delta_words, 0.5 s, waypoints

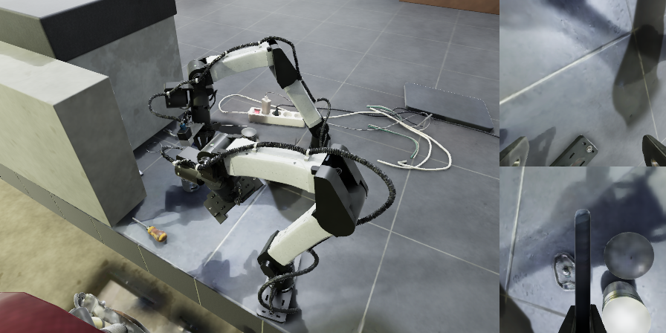R -147 644 781, 4 90 -43, -93 19 32, 10. L -30 627 557, 21 88 43, 74 -43 52, 93. Camera 773, 0 67 74, 100 0 0

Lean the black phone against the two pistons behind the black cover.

R left 11 down 25 near 1 tipnear 1 cw 1 tipright 3 close 10 L up 1 away 1 tipaway 0 open 1
